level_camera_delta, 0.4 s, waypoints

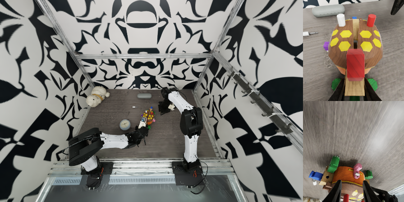R 84 695 433, -26 96 -7, 28 1 -96, 34. L -49 741 342, 25 51 82, 96 -1 -29, 26. Camera 801, 0 78 63, 100 -1 0

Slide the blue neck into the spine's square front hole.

R500500500500500500501 L489501503502494502520
